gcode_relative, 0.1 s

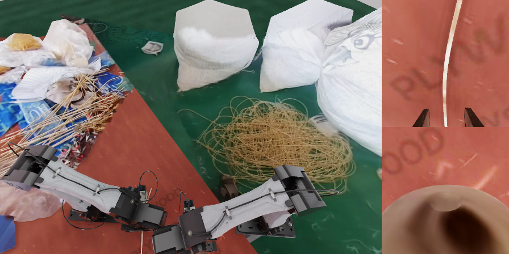R -95 -51 92, -1 -1 -100, 21 -98 1, 81. L -37 131 29, -1 0 -100, 10 -99 0, 38. Camera -185 -45 869, 57 3 -82, 6 -100 1

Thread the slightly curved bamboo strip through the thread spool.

T1 G91 G1 X0.0 Y0.0 Z0.0 A0.0 B0.0 C0.0 S75.1
T2 G91 G1 X-0.4 Y-0.4 Z-3.0
